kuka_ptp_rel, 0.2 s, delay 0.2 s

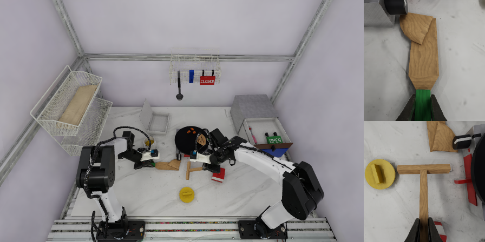R joints 35 91 65 -48 -17 -44, 245 -67 105, 5 38 -92, 99 -13 -1, 12. L joints 2 105 58 -43 40 91, 300 203 29, 0 -64 -77, -100 1 -1, 17. Camera -126 54 890, 65 -1 -76, 0 -100 1

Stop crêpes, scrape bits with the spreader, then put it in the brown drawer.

R: PTP_REL {A1 0.00, A2 0.14, A3 0.15, A4 -0.20, A5 0.16, A6 0.00}
R: GRIP(0.0)
L: GRIP(0.0)
